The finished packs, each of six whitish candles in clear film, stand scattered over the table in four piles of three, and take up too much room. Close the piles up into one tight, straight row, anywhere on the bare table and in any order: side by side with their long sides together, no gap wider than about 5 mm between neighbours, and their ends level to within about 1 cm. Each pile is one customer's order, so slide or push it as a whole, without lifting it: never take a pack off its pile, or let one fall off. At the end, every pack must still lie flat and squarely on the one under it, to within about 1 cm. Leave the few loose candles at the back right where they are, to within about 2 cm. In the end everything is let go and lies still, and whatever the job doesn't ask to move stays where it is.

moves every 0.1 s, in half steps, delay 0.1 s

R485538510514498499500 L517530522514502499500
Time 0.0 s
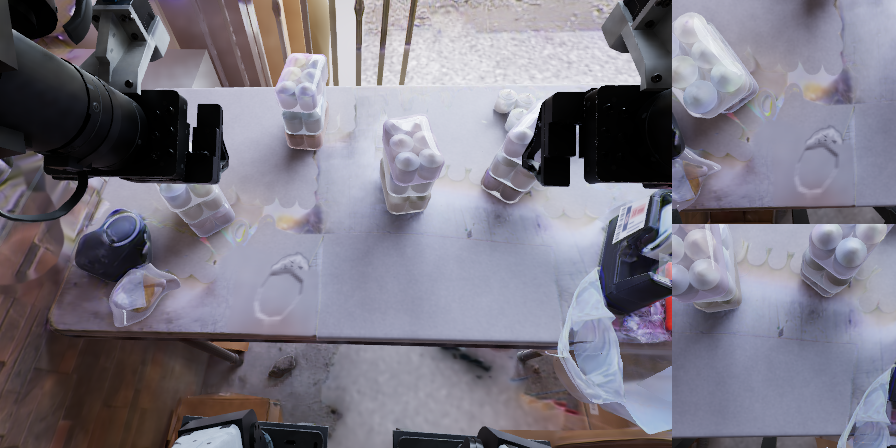C561 R554567306500589547600502495095 L457567309502589546600501495095

R468576520528496500500 L533560545527504499500
R454602526541494500500 L547578565540506496500
R453586547557494498500 L548564590556504496500
R455570566567494498500 L542548607565500495500
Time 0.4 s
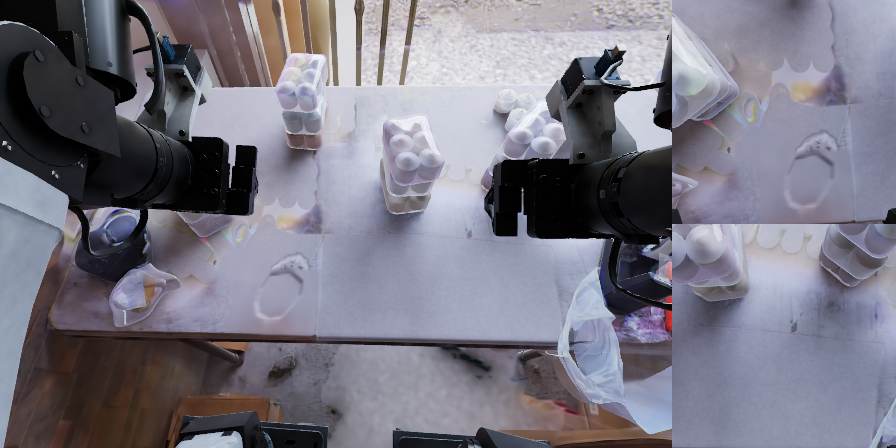C561 R548584304498586550600503499095 L462582311505587548600499491095

R457566575570496498500 L539542617567500495500
R458562576571498500500 L531536623568500492500
R461556577572498501500 L528532626568500492500
R466540573571500502500 L524528624568500492500
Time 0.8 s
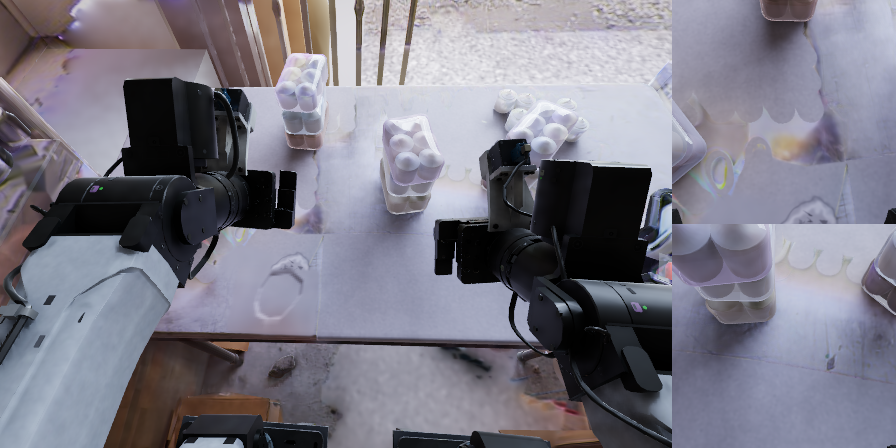C561 R540606308494573568600503505095 L469599322508576565599500488095

R468526572571500502500 L524528624565500492500
R469506568568500502500 L519524620562500491500
R471500564564502503500 L516516620562500491500
R478486559561502506500 L516512617565502492500
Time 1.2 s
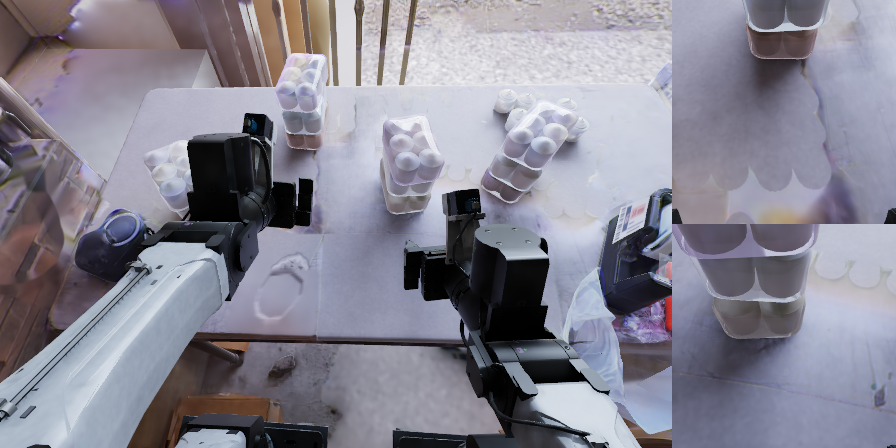C561 R533623312491559580600502509095 L472615335511563577599500487095

R479478555558502505500 L517510612565504492500
R481468551556502506500 L518504603562504491500
R479462547556502506500 L519492595561504490500
R487446541549502507500 L518472578554504491500
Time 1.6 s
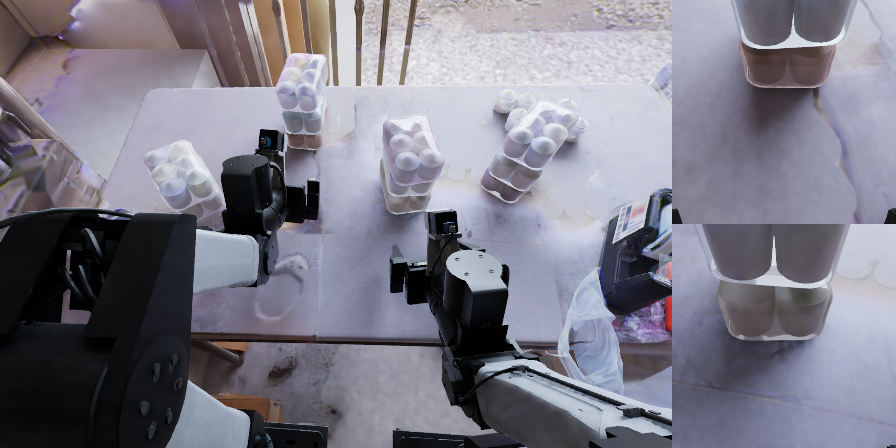C561 R530632315490549587599500511095 L472629348511550586599500487095

R495432535543504506500 L518458565549504491500
R498422530539504507500 L516440549541504493500
R499446518527504504500 L514440537533504494500
R499468508515502503500 L511452524523504494500
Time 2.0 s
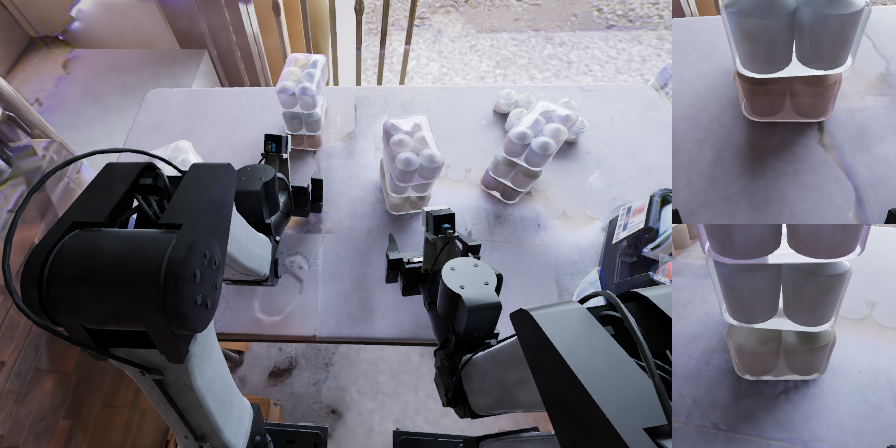C561 R529628319490535593599500510095 L473631355512537592599501487095

R498482504508502504500 L511464517516504495500
R500492503 L511474514512504496500
R500496500 L510478513509504495500
L509482511509504495500
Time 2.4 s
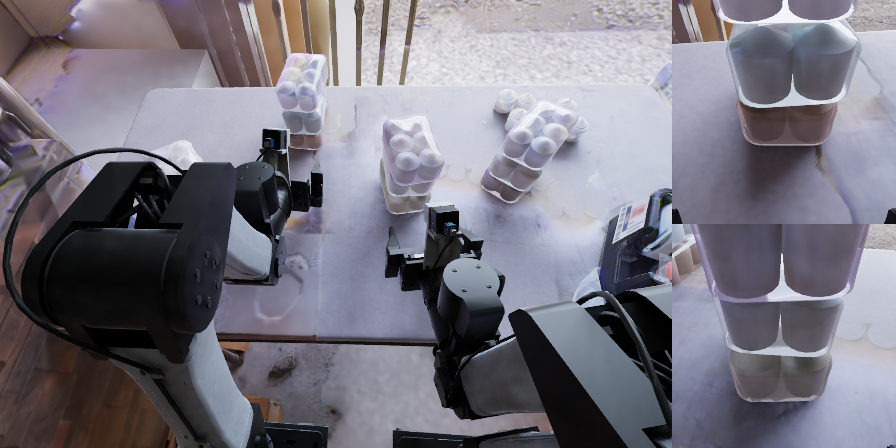C561 R529625320490530595600501510095 L474627356513531594599501486095

L507490505506502498500
L504498502
hold
hold
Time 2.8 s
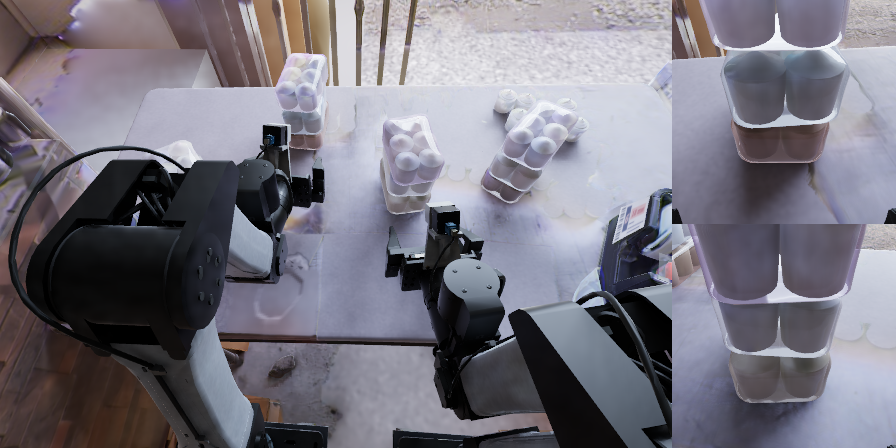C561 R529625320491530595600502509095 L475626357515528595599500485095

hold
hold
hold
hold
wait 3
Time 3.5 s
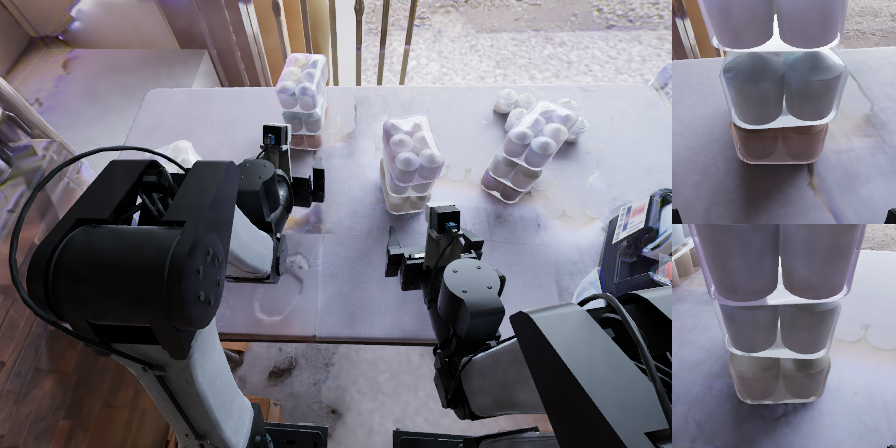C561 R529624320491530595600502509095 L475625357515528595599500485095

hold
hold
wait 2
R496520527502498499500 L501520530
R491540553502496499500 L503538562500502500500
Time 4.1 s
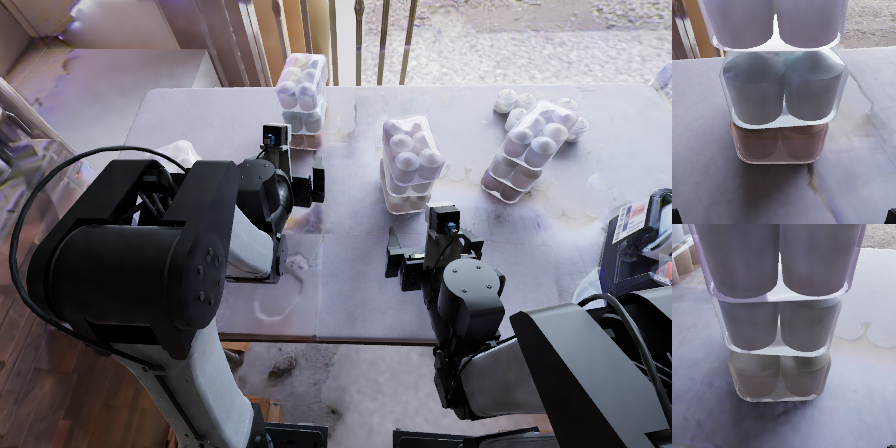C561 R529625320491531595600502509095 L475626358515528595599500485095

R489542573506496501500 L507542579504502499500
R486510582517496502500 L507534576507502499500
R489482580524496501500 L509512567512502498500
R491480576521498501500 L511496565516502498500
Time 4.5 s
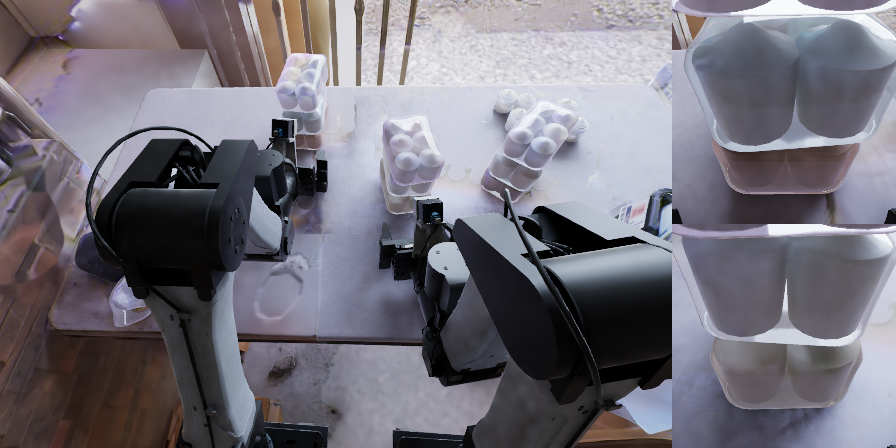C561 R527634329490534593599502510095 L476634370515528595599500485095

R496486559516498500493 L511490553512502498493
R498494545510498500493 L511490540509502498493
R501500527506498498500 L508492519
R502502516 L506500508
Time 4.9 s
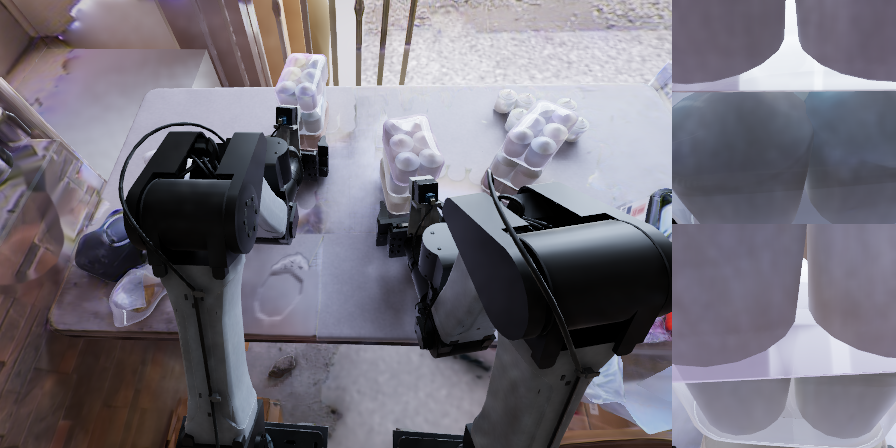C561 R526632338489527596599503511088 L477633379515522596599500484088

R503504510 L503506500
R503504508 L502506499
R503504508503500498491 L503504500499500498491
R503504508503500498491 L503504500499500498491
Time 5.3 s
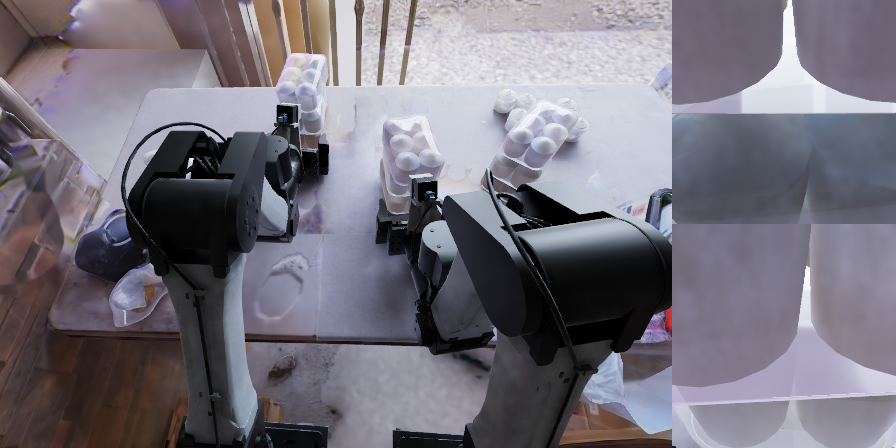C561 R526632338489526596599502511087 L477633379515522596599500484087

R502502506502500499484 L503504500499500498483
R498498504502498499488 L502504499497500500488
R492496509502500499493 L499502493497500500493
R488494517502504499494 L499500486498500501495
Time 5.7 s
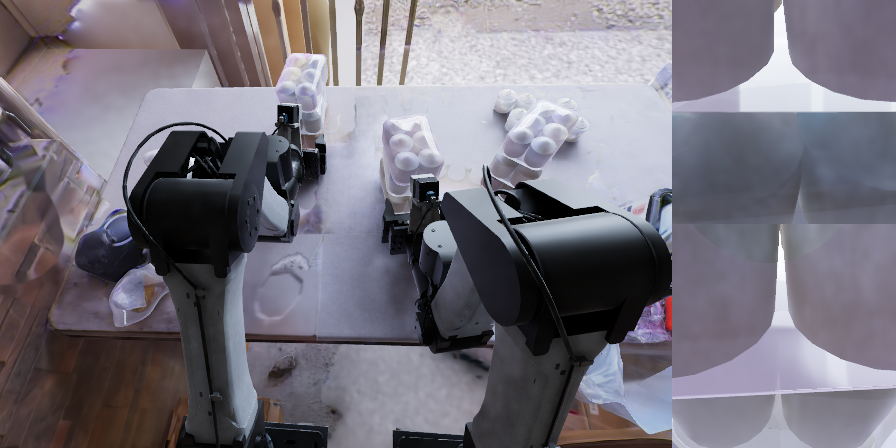C561 R527633339490526596599501510075 L477633379516522596599500484074

R480494542502516499494 L501500466498500501495
R472496561503526500504 L501502446497500500495
R467496580501538502500 L502500425497502500505
R471496589501548502500 L503500413
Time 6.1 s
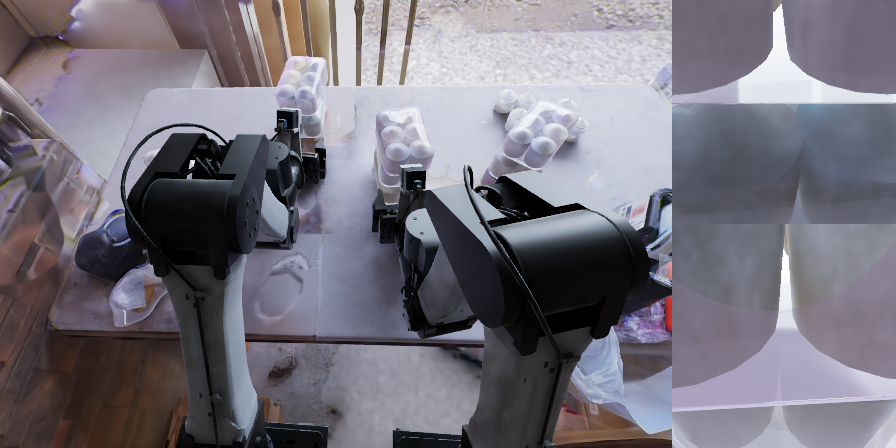C561 R522633346495526596600501505075 L477633375516521596599500484074

R486496572500546500500 L503500426
R501498553500542500500 L504500443
R517498522500532500500 L504498466
R522498508500524500500 L503498478
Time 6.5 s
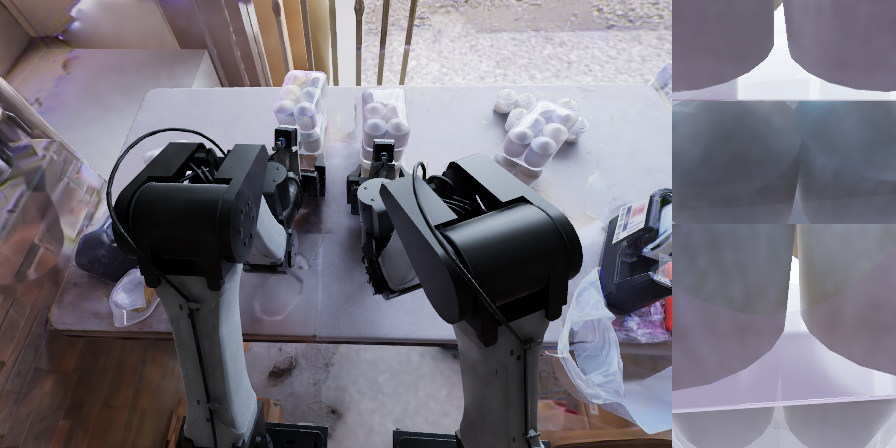C561 R515633358508526596600501491075 L477633366516521596599500483074

R523498500500518500500 L502498483
R523498500500516500500 L502498486
R523498500502516499500 L502498486
R523498500500516497500 L501498489
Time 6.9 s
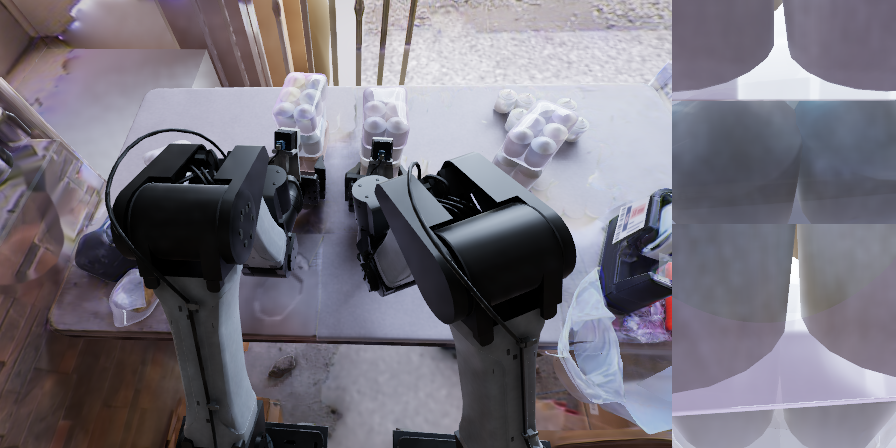C561 R515633358510526596599501489075 L478633365516521596599500483074

R522498498500514497500 L501498494
R520498499502512499500
R514498499502508499500
R510496500
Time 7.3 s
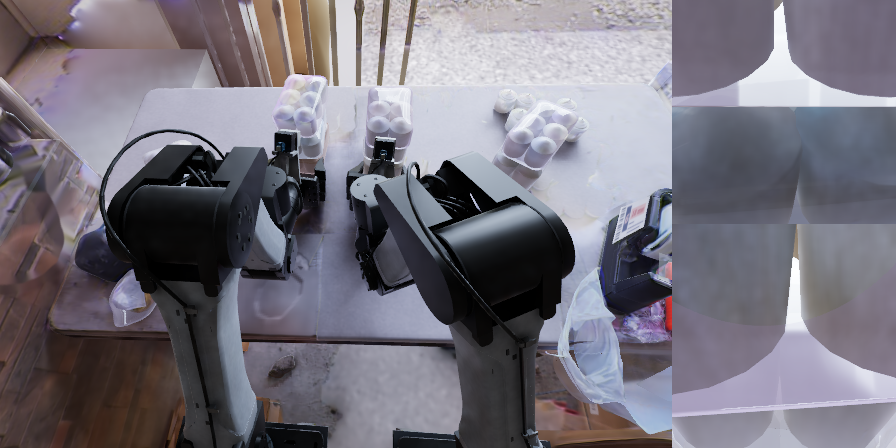C561 R517633358515526595599501484075 L478633363516523596599500483074

R506498501
hold
hold
hold
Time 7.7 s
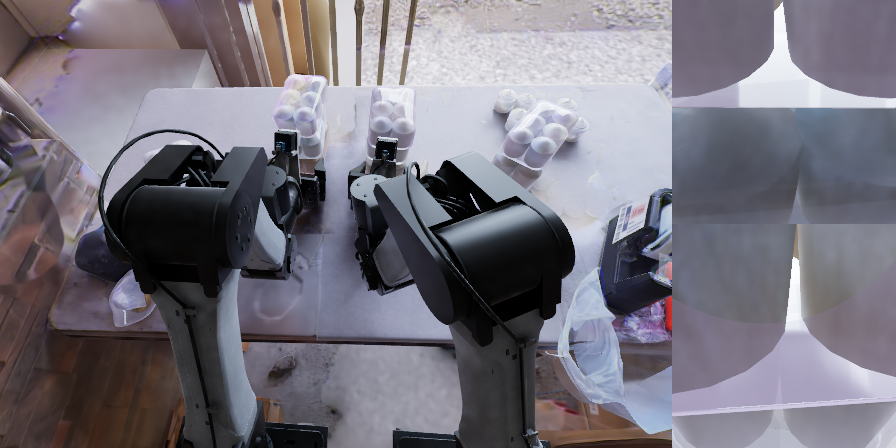C561 R518633358517526595598501482075 L478633363516523596599500483074

R494496502500498500500 L500498500
R487496503500496500500 L496498501
R487494503500496500514 L496496501500498500514
R490494503500496500514 L497494500500498500514
R487494503500494500510 L497494502503500500510
R483498501498492501500 L497490505
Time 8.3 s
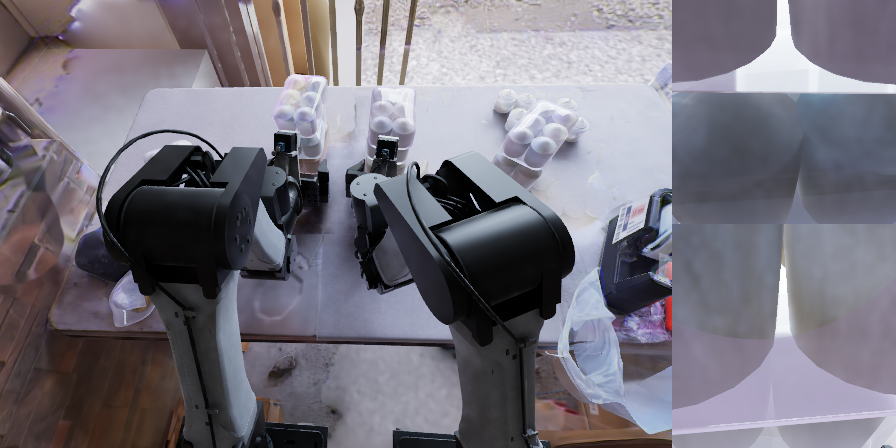C561 R519632359519525595598500480087 L478634363516524596599499483086

R475498469500490503500 L492488473
R469496438498492504500 L486486440
R472494413498494504500 L479478412507498502500
R472484407501498504500 L478470408508496501500
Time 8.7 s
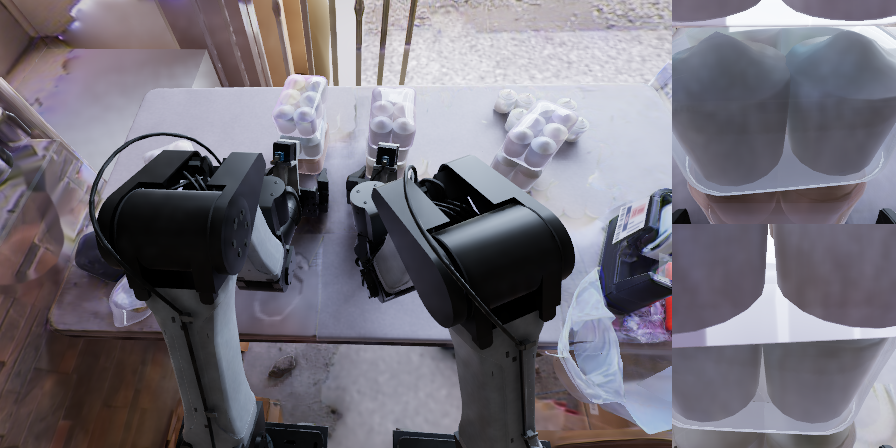C561 R519634353520526594598497480088 L477635356517527595598499483087

R502472429506508508500 L462458407508484501505
R531474445507516509500 L451448406510474503505
R559476461507524509500 L439442410511462504505
R575478469506530508500 L430444418511454504500
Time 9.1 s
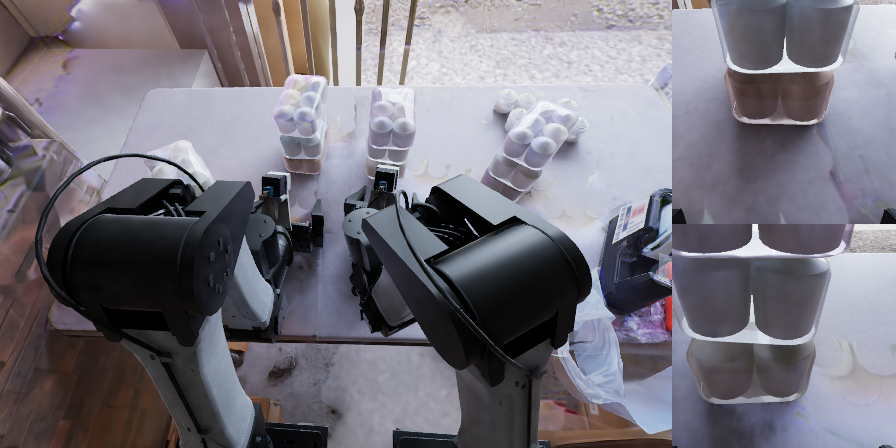C561 R520632342525526593597496476088 L474633337512530594599498488091

R584480471506532508500 L425458434507448502500
R586482470506532508500 L425470444504444502500
R585486468505530506505 L424486458501442502500
R583486470505530506505 L421502458494440502500
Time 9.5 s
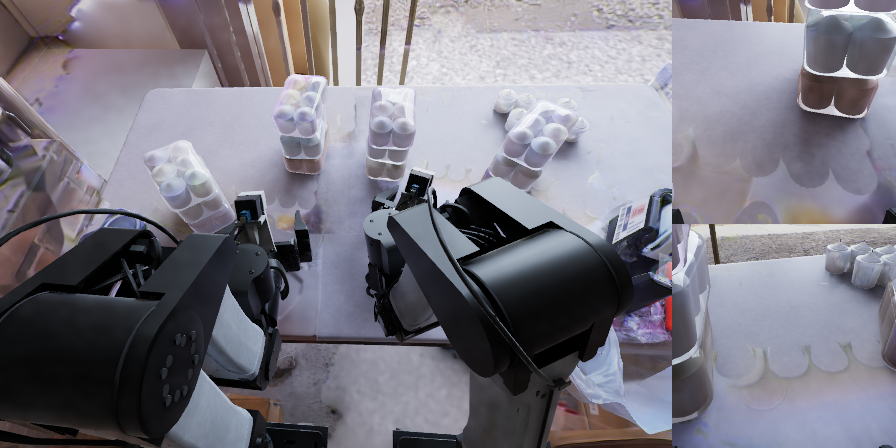C561 R535630338542523588590497458089 L465625325492527596600499509093

R582486471505530506500 L416510459491438502500
R582486471505530506500 L417510456491438502500
R572488471504526505500 L422512457491442502500
R564494472501524504500 L430518456488446502500
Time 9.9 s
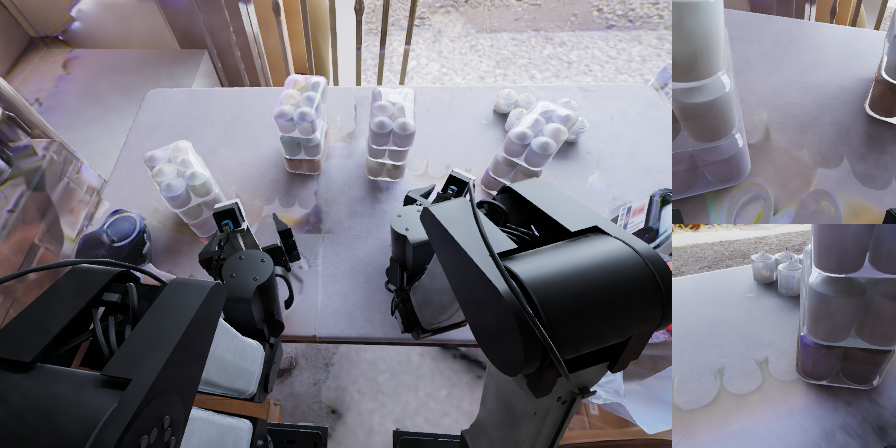C561 R550627335558521579581499441092 L456624320468528590594498534093

R544498478501516504500 L442516462490456503500
R529502482499510506500 L454514470491464502500
R510504487 L467512481492476503500
R500506490 L478508489495484504500
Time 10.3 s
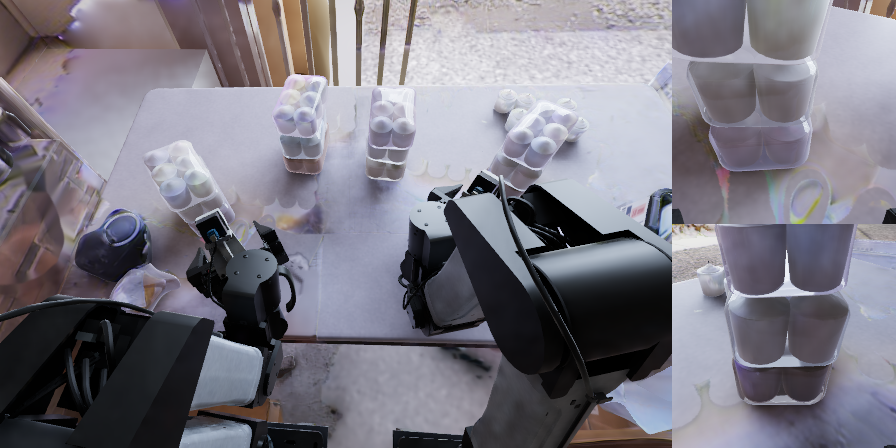C561 R559626332567519571573499431092 L449626315451532581586499552093

R494506492498496504500 L485502494498490504500
R492508493497496505500 L488498497498492504500
R492508493497494505500 L489498499498492504500
R492508493497494505500 L489498499499492506500
